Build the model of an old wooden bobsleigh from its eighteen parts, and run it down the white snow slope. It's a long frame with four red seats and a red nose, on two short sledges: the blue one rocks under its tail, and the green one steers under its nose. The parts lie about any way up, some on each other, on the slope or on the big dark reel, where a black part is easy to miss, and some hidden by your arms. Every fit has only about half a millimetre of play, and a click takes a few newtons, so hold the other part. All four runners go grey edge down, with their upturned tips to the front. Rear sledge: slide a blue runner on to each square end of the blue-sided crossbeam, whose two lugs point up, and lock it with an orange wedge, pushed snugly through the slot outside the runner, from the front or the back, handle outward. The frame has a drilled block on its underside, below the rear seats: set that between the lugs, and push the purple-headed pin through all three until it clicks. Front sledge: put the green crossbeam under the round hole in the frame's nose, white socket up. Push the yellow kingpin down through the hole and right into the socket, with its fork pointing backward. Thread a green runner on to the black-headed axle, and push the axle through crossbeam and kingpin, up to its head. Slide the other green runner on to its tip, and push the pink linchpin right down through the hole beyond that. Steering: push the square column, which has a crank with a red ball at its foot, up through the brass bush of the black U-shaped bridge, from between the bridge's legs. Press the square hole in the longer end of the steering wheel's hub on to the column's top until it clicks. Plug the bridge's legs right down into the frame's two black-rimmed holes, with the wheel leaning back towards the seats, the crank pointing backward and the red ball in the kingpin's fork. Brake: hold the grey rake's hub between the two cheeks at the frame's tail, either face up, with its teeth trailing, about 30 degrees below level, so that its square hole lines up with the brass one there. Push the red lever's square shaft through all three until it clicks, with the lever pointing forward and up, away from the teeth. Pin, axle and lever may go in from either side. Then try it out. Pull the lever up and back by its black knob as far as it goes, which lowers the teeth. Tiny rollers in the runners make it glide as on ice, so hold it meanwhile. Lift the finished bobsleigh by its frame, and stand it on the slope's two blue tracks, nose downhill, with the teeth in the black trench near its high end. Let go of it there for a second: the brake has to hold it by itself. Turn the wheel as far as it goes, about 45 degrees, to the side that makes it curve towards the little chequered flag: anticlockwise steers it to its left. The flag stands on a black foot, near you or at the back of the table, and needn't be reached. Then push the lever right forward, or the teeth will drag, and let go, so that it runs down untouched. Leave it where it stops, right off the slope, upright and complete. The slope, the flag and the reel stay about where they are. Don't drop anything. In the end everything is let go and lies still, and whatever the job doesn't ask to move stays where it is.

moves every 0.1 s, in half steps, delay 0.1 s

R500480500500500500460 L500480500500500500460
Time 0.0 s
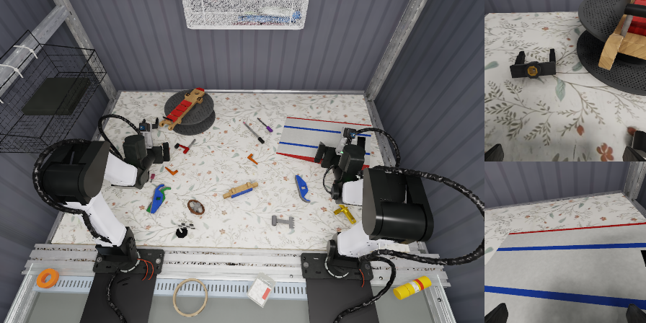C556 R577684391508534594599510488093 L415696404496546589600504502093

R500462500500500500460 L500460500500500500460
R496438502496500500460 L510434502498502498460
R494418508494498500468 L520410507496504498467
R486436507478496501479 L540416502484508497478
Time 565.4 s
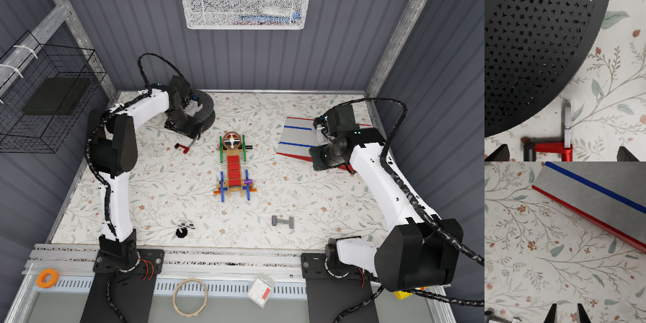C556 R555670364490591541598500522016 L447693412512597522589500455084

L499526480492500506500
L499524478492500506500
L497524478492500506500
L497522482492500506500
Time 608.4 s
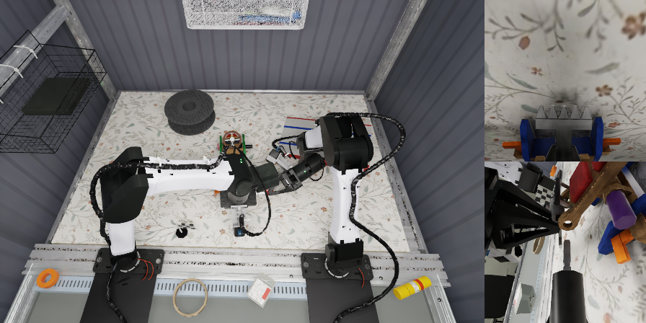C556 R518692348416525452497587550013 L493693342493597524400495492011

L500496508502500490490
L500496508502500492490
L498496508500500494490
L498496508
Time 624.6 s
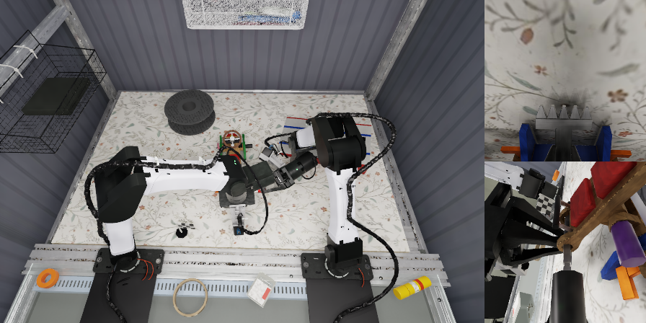C556 R512692350416523451495587550013 L494696344500597525400502492011

R504502496 L492500496
R504502496 L492500496
R502502496 L492500498
R502502498 L492500498
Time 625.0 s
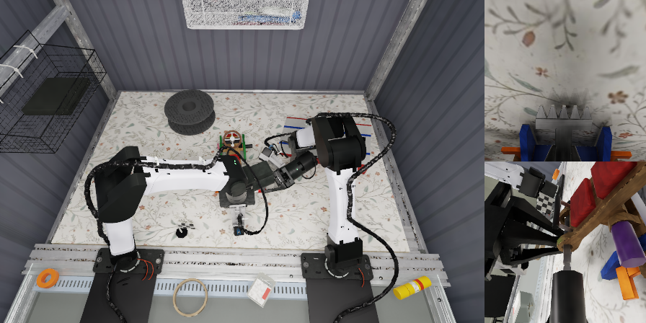C556 R512692350416523451494587550013 L494696344500597524400502492011

L492500498
L492500500
L490502500
L490502500
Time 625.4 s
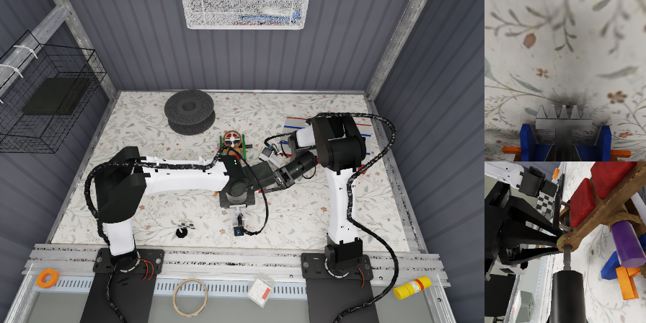C556 R512692350416523450495587549013 L494696344500597524400502493011

L492502500
L492502500
L492502500
L492502500
L492502500
L492502500
L494502500
L494502500
L496502500
L496502502
L496502502
hold
R494500498
R488500497
R486500497
R484500497
R484500499
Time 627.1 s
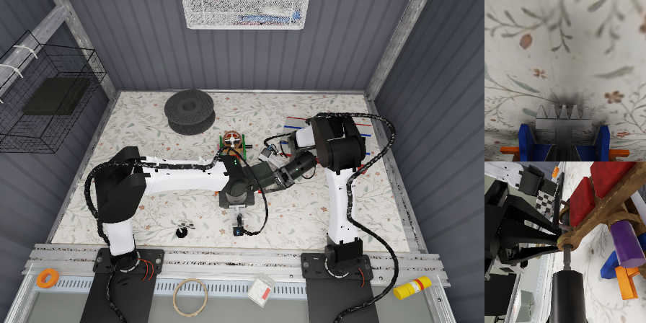C556 R512692349417524449495587549013 L493696343499597524400501493011

R486498501
R488498501
R490498500
R490498500
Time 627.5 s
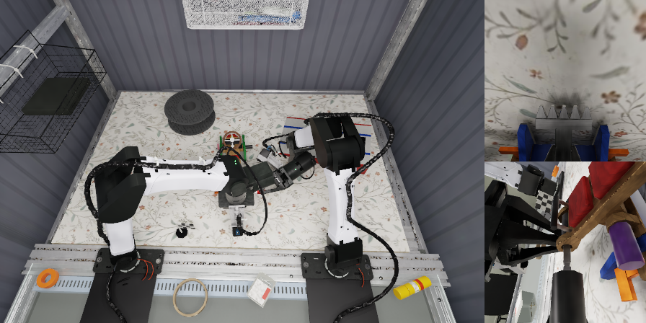C556 R511692349417524449496588548013 L493696343498597524400500493011

R490498502
R492498500
R494498500 L506500498
R496498500 L506500498
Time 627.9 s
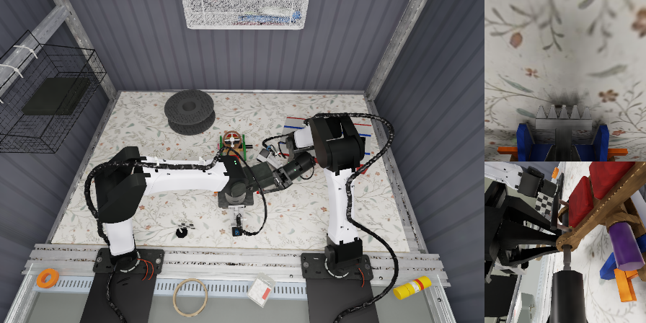C556 R511692349417523450496588548013 L492696344497597525400499493011

R496498502 L506500500
R496498502 L508500500
L508500500
L508500500
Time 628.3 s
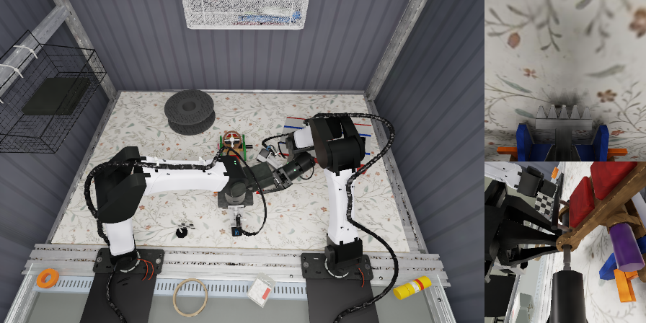C556 R510692349417524450495587549013 L492696344497597525400499493011

L508500500
L508500500
L508500500
L508500500
L508500500
L508500500
R504498504 L508500500
R510498504 L508500500
R512498505 L506500500
R516498505 L506500500
R518498505 L506500500
R518498505 L506500500
R516498503 L504500500
R516498501
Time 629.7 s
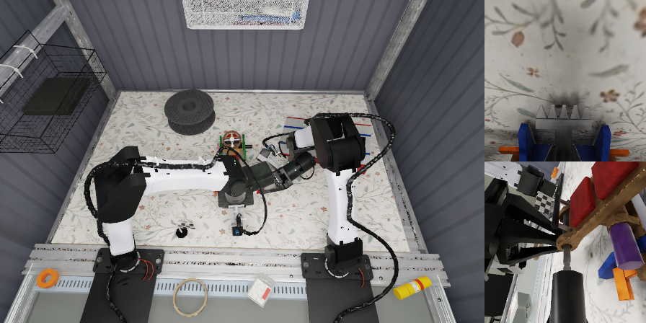C556 R511692349417524450494586551013 L492696344498597524400500492011

R514498503494502498490
R514498501494502498490
R512498501494502498490
R508500498494500498490
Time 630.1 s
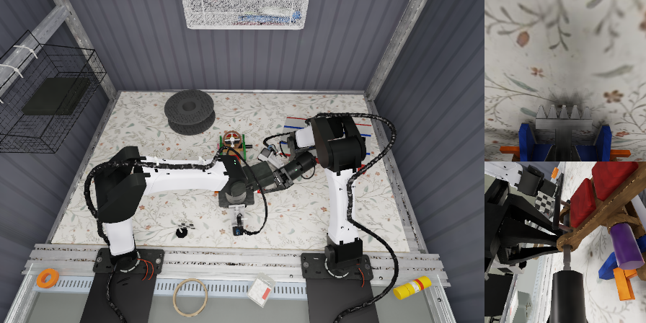C556 R511692350416524451494586551013 L493696344499597524400501492011

R504500498 L494500498
L492500498
L490500498
L490500498
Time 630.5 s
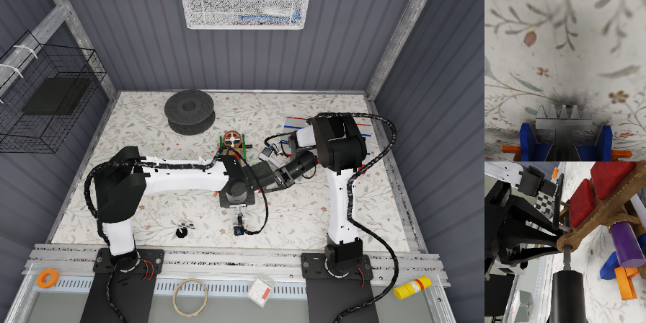C556 R512692350416524450495586550013 L494696344501597524400502492011

L490500498
L490500498
L490500500
L490500500
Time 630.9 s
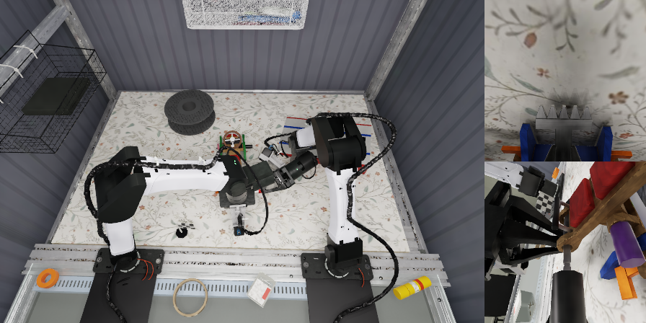C556 R512692350417523450495587549013 L494696344500597524400502493011

L490500500
L490500500
L490500500
L492500500
L492500500
L494500502
L496500502
L496500502
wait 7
L502498498
L504498494
L502498496
L504498496
L504498496
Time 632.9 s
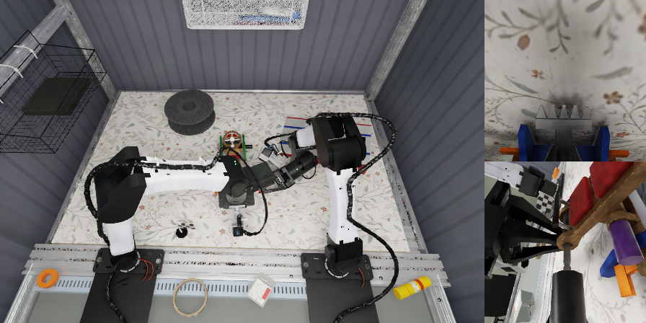C556 R512692350417523450495587549013 L493696343499597524400501493011

L504498496
L504498496
L504498496
L504498498
L504498500
L504498500
L504498500
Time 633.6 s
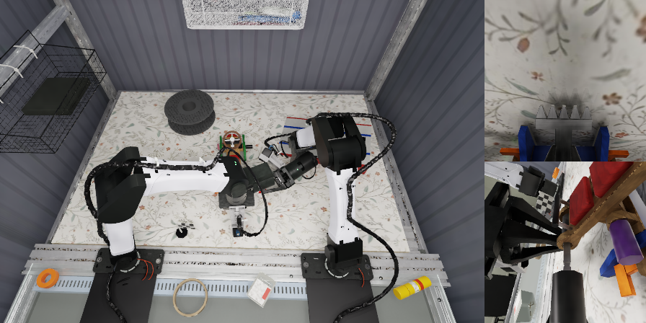C556 R512692349417523450495587549013 L493696343499597524400500493011

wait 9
R496500498
R490500496
R486498497
R482498499
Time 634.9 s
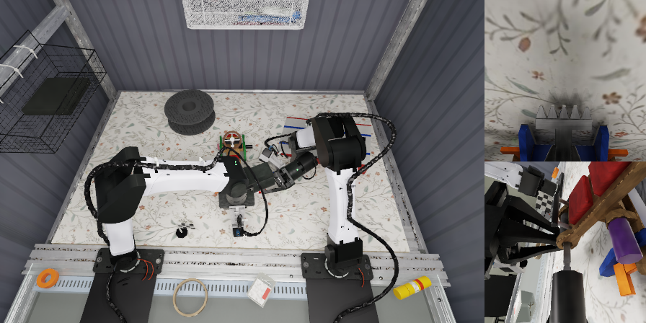C556 R512692349416523450496587548013 L493695343499597524400500493011

R478498499
R482498501
R488498501
R492498500
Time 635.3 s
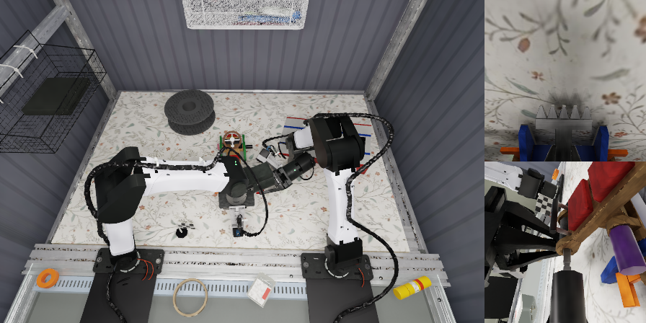C556 R510692349416523450496588547013 L493695343498597524400500493011

R494498500506498502490
R494498500506498502490
R492498500506498502490
R494498502506498502490
R496498502
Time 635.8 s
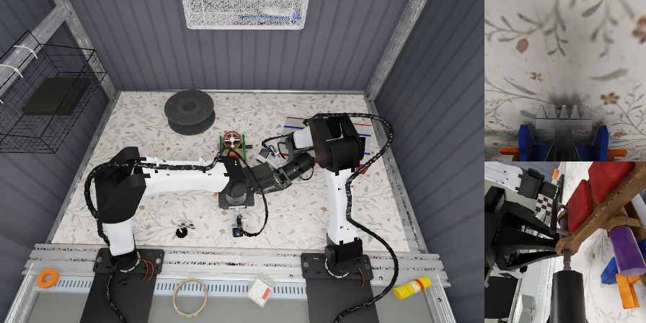C556 R510692349416523450496588547013 L493695343498597524400500493011

hold
hold
hold
hold
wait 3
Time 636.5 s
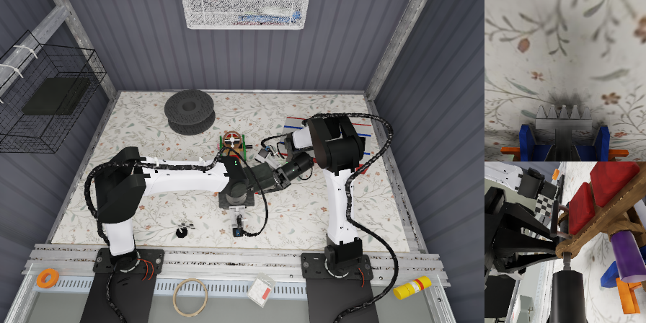C556 R509692349416523450495587548013 L493695343498597524400500493011

hold
hold
hold
hold
hold
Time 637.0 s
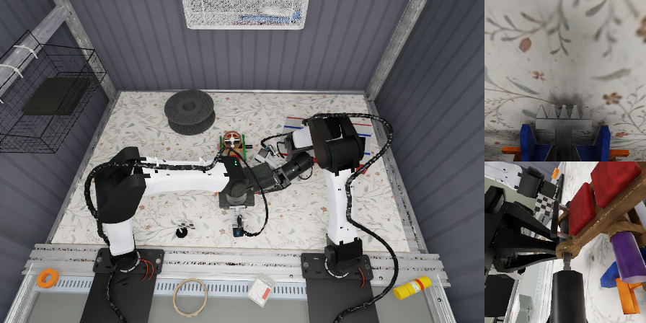C556 R509692349417523450495587549013 L493695343499597524400500493011

hold
R500498500498500500508
hold
hold
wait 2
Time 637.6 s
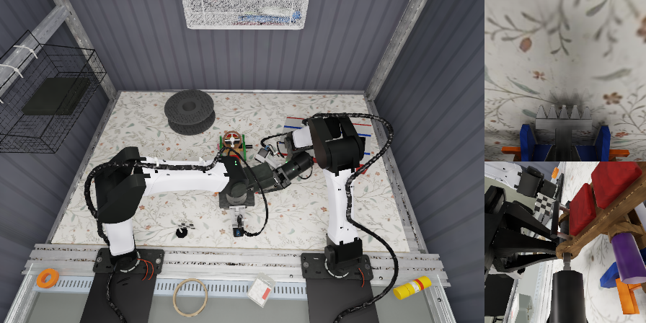C556 R510692349417524450495587550013 L493695343499597524400501493011

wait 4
R494498498500502498500
R488498499 L502500500502500502490
R484498497
R480498497 L504502500
R484500499
R488500499
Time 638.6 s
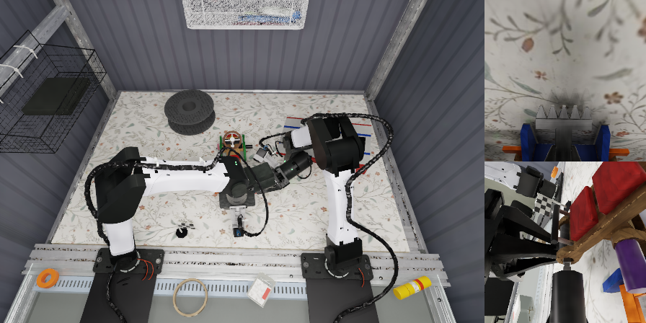C556 R508692349417525449496587549013 L494695343499597524400501493011

R490500498
R490500498
R490500498
R490500498
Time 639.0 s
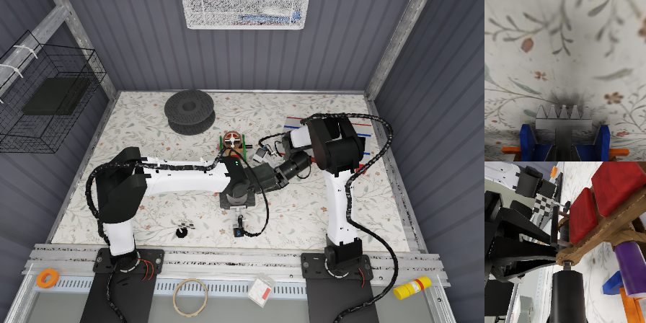C556 R508692349418525449496587549013 L494695343498597525400500493011

R492500500
R494500500
hold
hold
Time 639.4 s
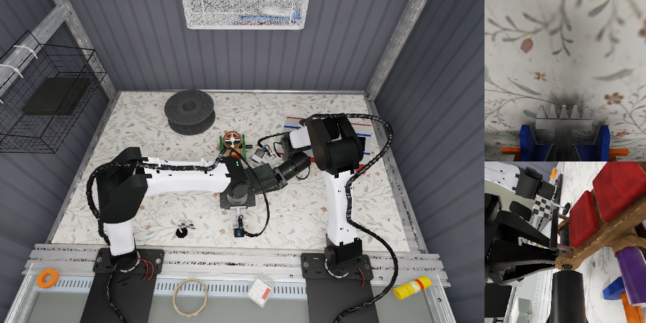C556 R507692349417525450496587550013 L494696343498597525400500493011

hold
hold
R494498500
R488498501 L500500500500498498490
R482498499502500500500
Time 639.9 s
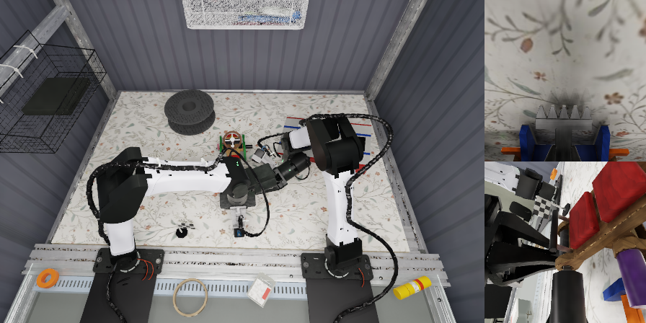C556 R506692349417525450496587550013 L494696343498597525400500493011

R486498499
R486498499
R484498499
R482498499500502502500
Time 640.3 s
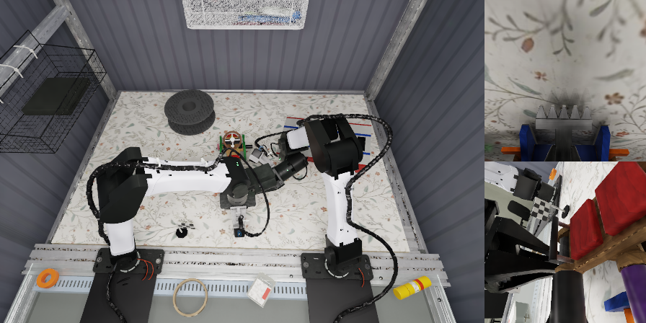C556 R504692349417526450496586551013 L494696343498597525400500492011

R486498499
R492498500
R496498500
hold
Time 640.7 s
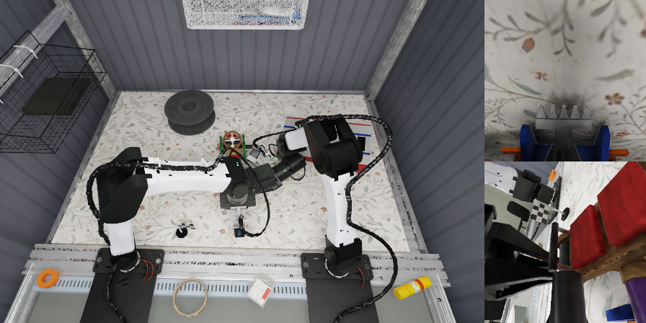C556 R503692348417526451496586551013 L494696343498597525400500492011

hold
hold
hold
hold
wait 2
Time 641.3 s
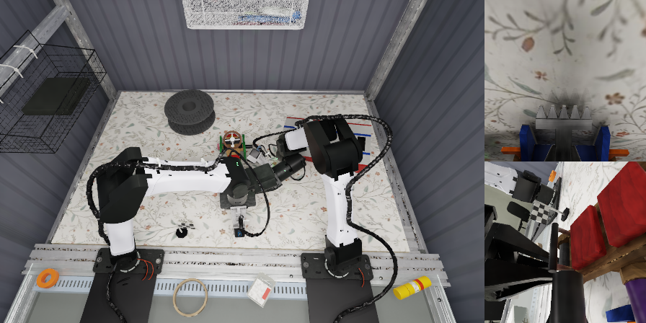C556 R503692349417525451496586551013 L494696343498597525400500492011

R492498500
R486498499496500500500 L498500500
R486498499
R486498499
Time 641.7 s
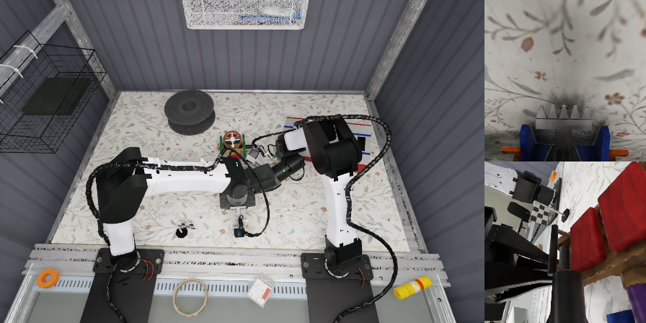C556 R502692348417525451496586551013 L494696343498597525400500492011

R486498501 L498500500
R488498501
R490498500
R492498500
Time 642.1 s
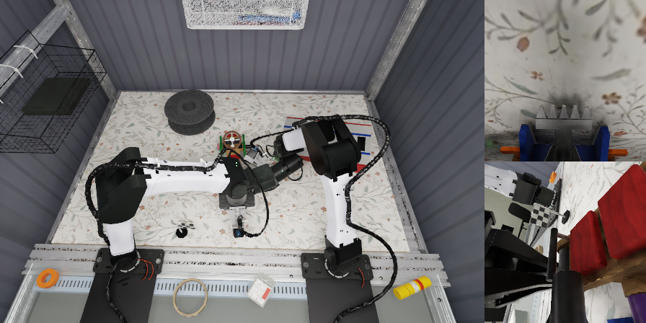C556 R500692348417525451496587550013 L493696343497597526400500492011

R494498500 L504500498
R494498500 L504500498
R494498500 L504500500
R496498500 L506500500
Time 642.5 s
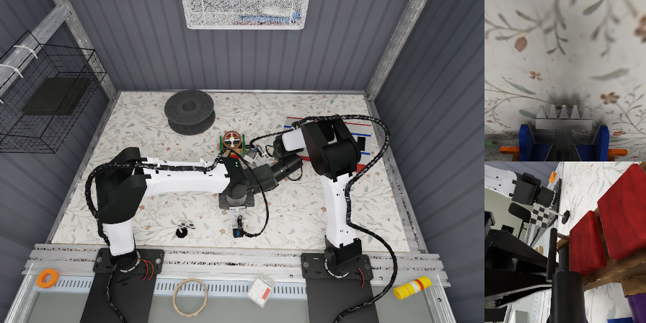C556 R500692348417525451497587550013 L493696343497597526400499492011

R496498500 L506500500
L506498500
L506498500
L506500500
L508500500
L506500500
L506498500
L506500500
L508500500502500496490
L508500500
L508498502
L510498502502500494490
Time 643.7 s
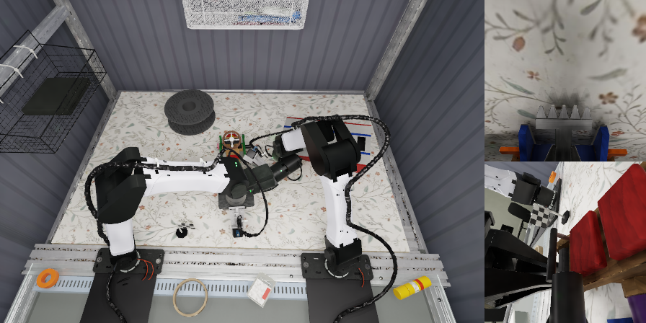C556 R500692348417525451497587550013 L492696343497597526400499492011

L510498502
L510498502
L510498502
L510498502
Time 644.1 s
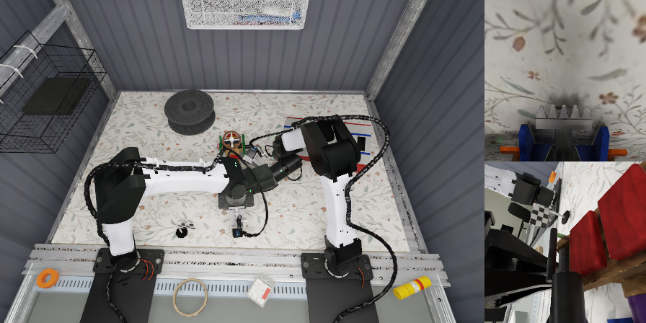C556 R500692348417525451497587550013 L492696343497597526400500492011

L510498502
L510500502
L508498502
L508498502
L510498502
L508500502
L508498502
L508498502
L508498502
R504498502 L506500504500500498490
R508498506 L504498506
R510498506 L504498506500500500490
R512498505 L502498504
R512498505 L504500504
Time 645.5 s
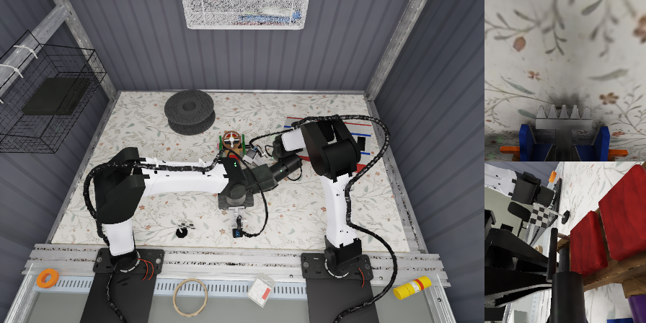C556 R500692348417525451496586551013 L492696343498597526400500492011

R512498505 L502498504
R512498505 L502498504
R512498505 L502498504
R510498506 L502498504
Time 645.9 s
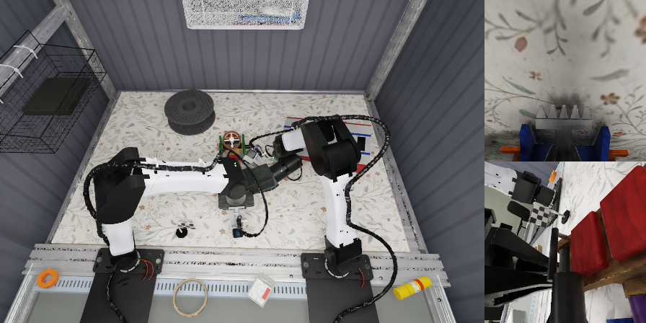C556 R500692348417525451496586552013 L493696343498597526400500492011

R508498504
R506500502
R504500502
R504502502 L496502500
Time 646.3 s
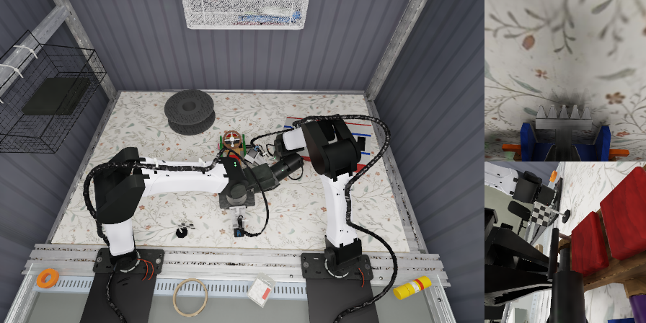C556 R501692349417525450495586551013 L494695343500597526400502492011

L494502500
L494502500
L492502500
L492502500
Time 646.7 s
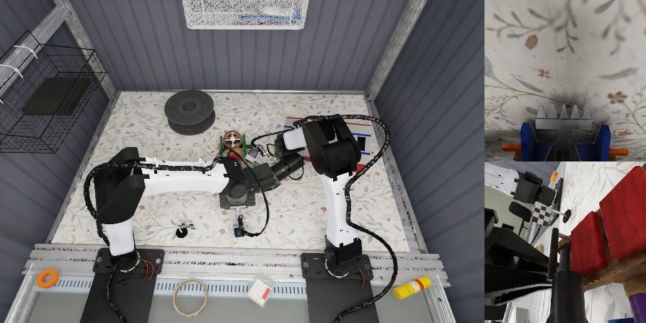C556 R501691349417525450496586550013 L494695343500597526400502492011

L492502498
L492502500
L492502500
R500502502500502500516 L492502498500500504523
R498502502500502500516 L492502498500498504523
R502504500502500498509 L490502498500498504518
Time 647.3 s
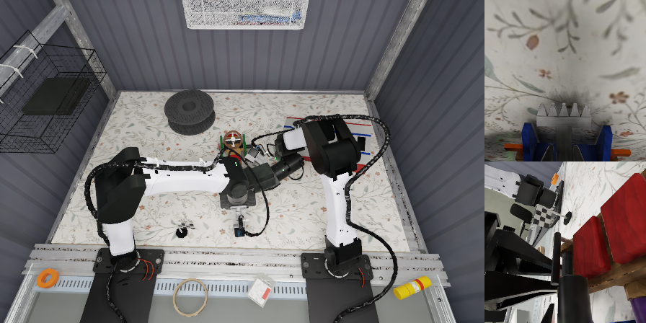C556 R501691349416524451495587550019 L494695343500597526400502493015

R506510496504496494500 L482504497498498508500
R506512494506496494500 L480504495498498508500
R506512494506496494500 L482504495498498508500
R506512494506494494500 L482504495498498508500
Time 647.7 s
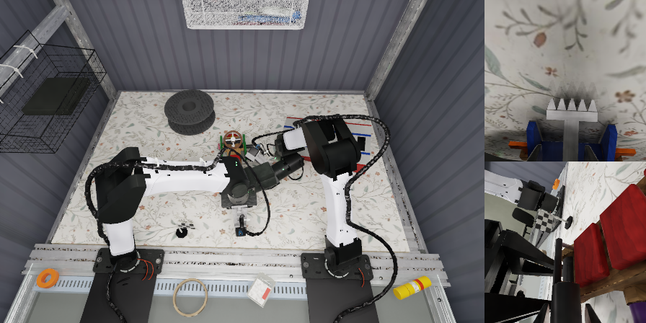C556 R500690350415522453495587548028 L495695344501596526400503493033

R506508494504494494500 L486504497498498506500
R504504496504496496500 L490504498
L494502498
L496502500
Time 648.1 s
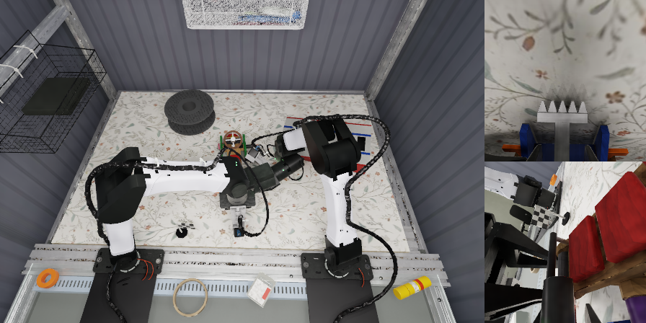C556 R501692349416524452496587549028 L494695343499597525400501493033

hold
hold
hold
R498496500
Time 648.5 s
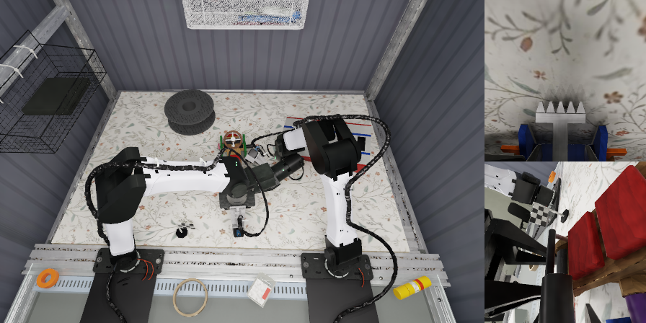C556 R501692349417525451497586550028 L493695343499597525400500493033

R500496500
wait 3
R514496507 L500486494
R529492517 L501468488
R545488526 L503448482
